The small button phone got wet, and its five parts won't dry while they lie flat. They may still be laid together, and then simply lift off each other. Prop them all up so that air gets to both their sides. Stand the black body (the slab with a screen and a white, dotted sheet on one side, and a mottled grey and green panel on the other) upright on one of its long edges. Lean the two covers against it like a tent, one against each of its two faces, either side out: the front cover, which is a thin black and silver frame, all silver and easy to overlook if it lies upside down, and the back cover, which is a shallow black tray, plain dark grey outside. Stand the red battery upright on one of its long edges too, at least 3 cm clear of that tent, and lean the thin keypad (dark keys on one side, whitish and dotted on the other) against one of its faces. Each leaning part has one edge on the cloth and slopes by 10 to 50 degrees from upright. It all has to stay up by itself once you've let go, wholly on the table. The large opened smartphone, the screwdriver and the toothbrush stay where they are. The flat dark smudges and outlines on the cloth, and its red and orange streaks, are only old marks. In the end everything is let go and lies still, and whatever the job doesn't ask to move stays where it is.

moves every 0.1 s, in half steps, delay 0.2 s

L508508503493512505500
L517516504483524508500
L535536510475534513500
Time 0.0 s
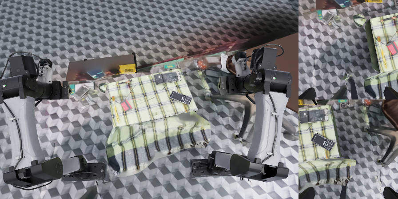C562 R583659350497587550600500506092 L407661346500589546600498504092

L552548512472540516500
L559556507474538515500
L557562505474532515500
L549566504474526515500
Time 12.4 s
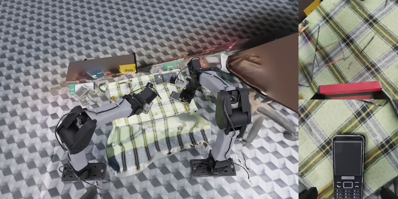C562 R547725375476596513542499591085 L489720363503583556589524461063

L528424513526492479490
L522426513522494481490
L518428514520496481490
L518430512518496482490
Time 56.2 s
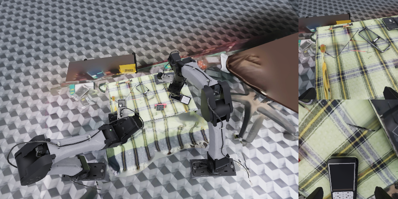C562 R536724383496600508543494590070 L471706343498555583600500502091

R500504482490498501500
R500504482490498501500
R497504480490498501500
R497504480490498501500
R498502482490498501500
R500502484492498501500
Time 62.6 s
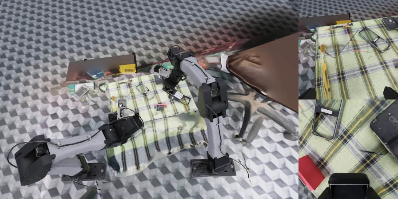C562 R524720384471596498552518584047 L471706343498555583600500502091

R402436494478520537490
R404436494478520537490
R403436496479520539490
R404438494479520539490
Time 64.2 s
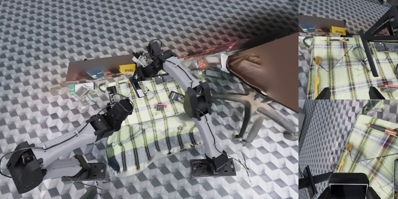C562 R479705386424565491554569548047 L468692354505554584596475510053

R463392513510512545490 L533500568497508462500
R470380514514510545490 L540508563501508462500
R475378513519504538490 L547508553504510469500
R477382513520500532490 L545506551505510475500
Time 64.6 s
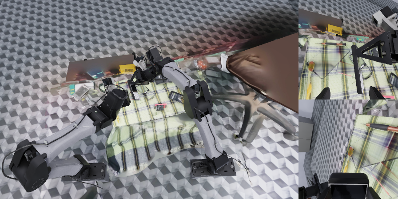C562 R476709386419558492552577536047 L467692362511556582592464513053

R483390508521498526490 L538510548504508481500
R486398504519496522490 L532506544504506485500
R488400502519496522490 L531496538506506487500
R492408501519496520490 L529486537508506487500
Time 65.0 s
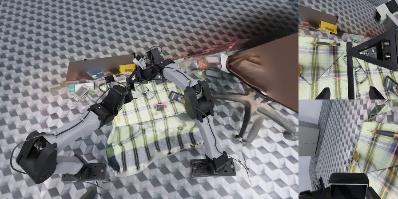C562 R474706387415553495548580535047 L470696368516557581590458512053

R494428503516498514490 L529484537508506487500
R496460502509498507490 L527486535507506489500
R500498502 L526488531507506491500
R500518502 L524488529507506491500
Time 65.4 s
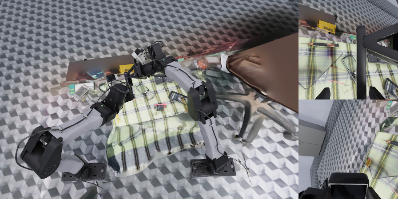C562 R473693387411545498540581543047 L471698371517556581589456512053

R500520502 L524490531507506491500
R500520502 L522490529507506491500
R500518502 L524488527507506493500
R500518502 L521484522505506493500
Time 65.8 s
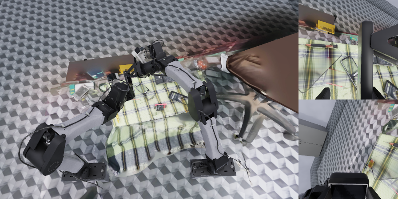C562 R473692387410544498539581544047 L472699373517556581589456512053

R500518502 L521482520505506493500
R500518502 L520484518505506493500
R500518502 L518488516505506493500
R500516502 L516492514503506496500
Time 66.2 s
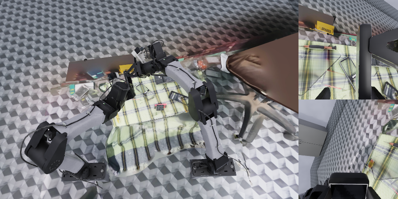C562 R473692387410544498539581544047 L473699374518555582589455511053

R500512502 L511492509504504498500
R500506502 L507492505
L502496502
hold
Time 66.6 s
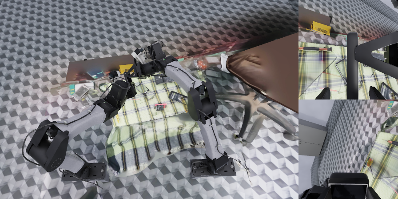C562 R473694387411545497540582542047 L474698376520554582588453509053

hold
hold
hold
L498502500500500500460
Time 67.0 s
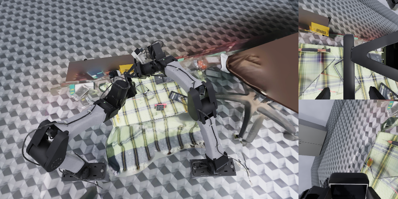C562 R473694387411545497540582542047 L475697376521553582588453508053

L498502500500500500460
L500502500500500500466
L500502498498500500487
L500502498498500500489
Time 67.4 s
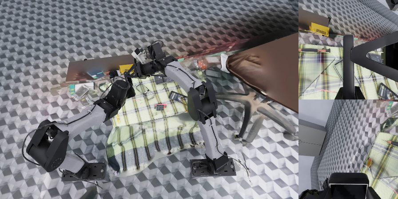C562 R473694388411545497540581542047 L475697376521553582588453508013

L500502498498500500490
L500502498498500500490
R500500500502500502523
R500500500500500502523
R500500500500500502517
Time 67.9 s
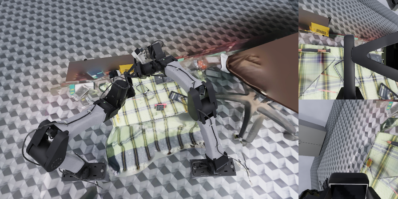C562 R473694388411545497540581542049 L475697377521553582588453508012

hold
hold
hold
R512496502
R525492505500502500500
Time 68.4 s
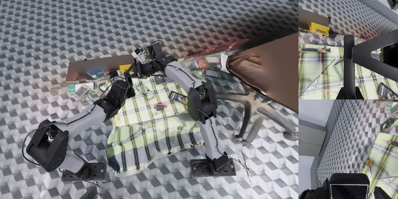C562 R473694388411545498540581543068 L475698376521553582588453508012

R540484501
R555474501
R554468497501500496517 L501498494496498502490
R543456491503498492516 L500500488491498507490
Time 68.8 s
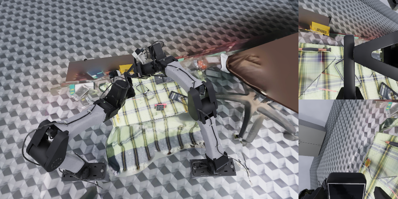C562 R474695388411546498541581543068 L475698376521553582588453508012

R536452481506494485509 L495514478482496516490
R536442481512494480500 L488530469475494523490
R549454486516494470500 L481562458468492530490
R562478482515496462500 L472588453462490535490
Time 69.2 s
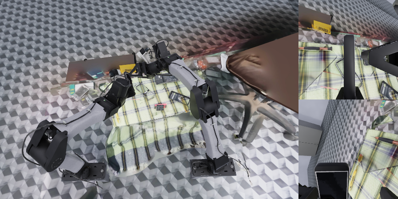C562 R480695390413550498544579543084 L475697376519557579589456510012

R558490483510498466500 L471582459470490530490
R568506483507498463500 L469584462472488530490
R575506485509498463500 L471580465474488530490
R571498489512498466500 L474574471477490527490
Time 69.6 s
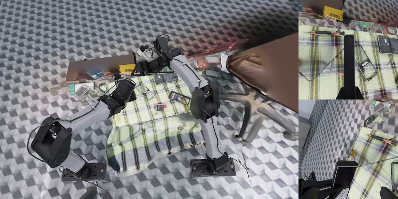C562 R485694389421561500552568551084 L473707370510572569594470517012

R581508488513498462500 L474582473476490531490
R591514484517496458500 L472582473474490532490
R600522479518496451500 L477574479476490531490
R606526477518496449500 L477564479476492531490
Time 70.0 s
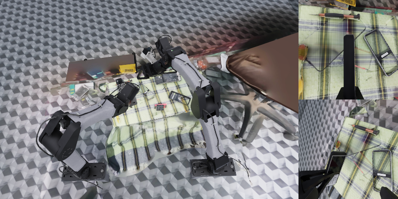C562 R493699389432573502561556555084 L471719367500581559596483523012

R598526478520496449500 L477542481485494524490
R588524479520494451500 L480526482492494519490
R569510485517496462500 L478516483496496515490
R556502493518496465500 L480516486498496514490
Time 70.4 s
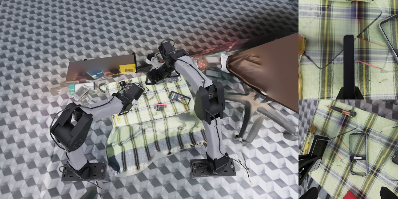C562 R505708386449586506570537561084 L471727366492586550596493527012

R546496498520496469500 L480518486498496514490
R544492496519496471500 L480518486498496514490
R536486497517498476500 L482518486498496512490
R528482498517498476500 L482518486498498512490
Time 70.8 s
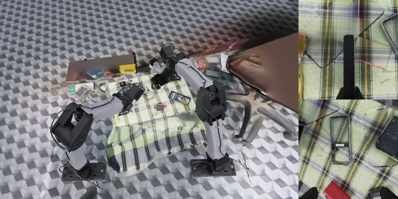C562 R512714385464593509574522564084 L471728366491586550596494527012

R522480497517498476500 L482518486498498512490
R522482497517498476500 L482520486498498512490
R522480495517498476500 L482520486500498512490
R522476497514500482500 L482522488500498512490
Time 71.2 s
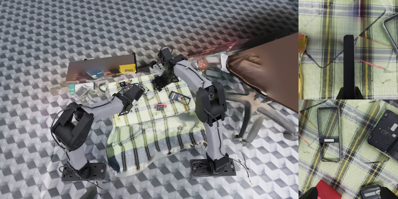C562 R515717385474596513574511566084 L471728366491586549596495527012

R520468499513500488500 L482524488500498512490
R518464500509502493500 L482526488500498512490
R516464498507502495500 L484526488500498512490
R514464496508502497500 L484524488499498510490
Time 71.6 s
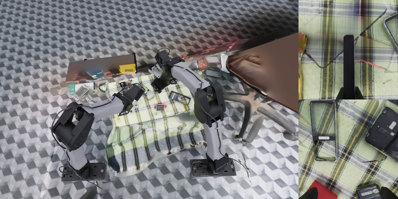C562 R515718385481597516573504568084 L471729366490587549596495527012

R514464496508502497500 L484522488501498510490
R511468495506500497500 L484520488501498510490
R508480497 L484520488501498510490
R505498495 L482520486499498510490
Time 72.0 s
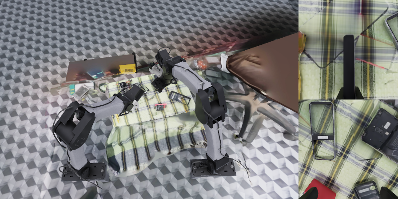C562 R516715386481596519574501568084 L471730366490587549596495527012

R505508493 L482520486500498512490
R503510494 L482518486499498510490
R503508492 L487514492499498508490
R503508494 L491506495
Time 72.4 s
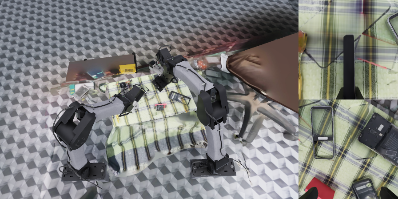C562 R517713386482596521574499568084 L470731365488586549596497527012

R501508496 L491506495
R500506498 L491506495
R500506498 L493506495
R500506500 L493506495
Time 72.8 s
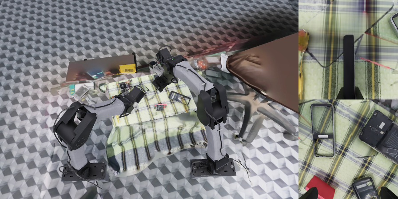C562 R517713385482596520573500568084 L469731365487586550596498528012

R498506500 L493506495
R498506500 L493506495
R498506500 L493506495
R498504500 L493506495
R498504500 L493506495
R498504500 L494506497
R498504500 L496506497
R500504500 L498504496
R500504502 L498504496
R500504502 L496504499
R500504502 L496504499
R500504502 L498504498
R500504502 L499504496
L499504496
L498504496
L498504498
L498504498
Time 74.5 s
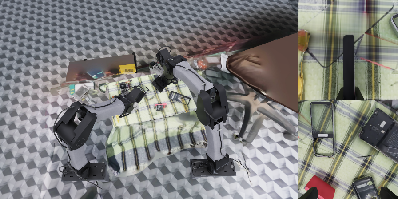C562 R517714385483597519573500568084 L469731365487586550596499528012

L499504496
L500504498
L500504500
L500504500498500500540
L502504500498500500540
L504500501500500498534
L514474514507500491507
L521464520511500489500
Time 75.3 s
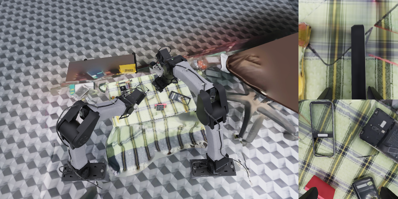C562 R517714385483597519573500568084 L467736363483587546596504528051

L521464520511502489500
L521466520509502489500
L518466518509502489500
L520462512507502491500
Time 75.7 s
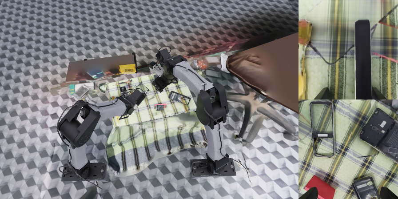C562 R517714385483597519573500568084 L467736363482587546596505528055

L521464505507502491500
R474508503 L518466498503502494500
R450516504 L512470486
R426528505 L512468480
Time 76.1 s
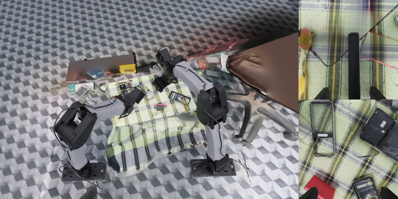C562 R517714385483597519573500568084 L468731364485586550596500529055

R416538503 L513462476
R438530504 L511470478
R444532507500508500500 L511464476
R445534509500510502500 L508460471
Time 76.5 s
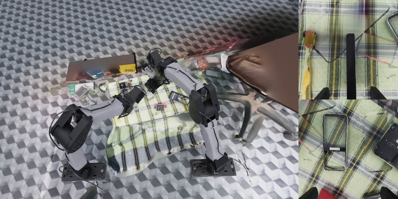C562 R506718385482597518571500571084 L469726363487585551596499528055

R459526511502510502500 L507468475
R469538508500508500500 L507462473
R470542506502508500500 L505462473
R475530513504508501500 L505470475
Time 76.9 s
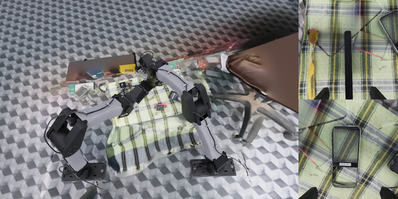C562 R498724386482597517571501570084 L471720360488585550596498527055

R483516512506506503500 L498464484
R488500514506506503500 L491464489
R492494515506506503500 L487464492
R494494513506506503500 L487466494500496502500
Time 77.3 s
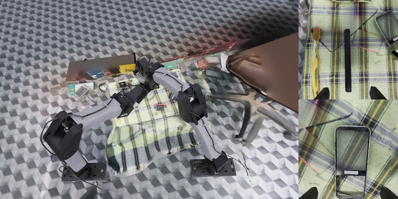C562 R496729385483597516572501569084 L472715358488586550596498527055

R493496511506504503500 L489478493
R495496509504504501500 L487486496
R497498504 L484490498
L480488501
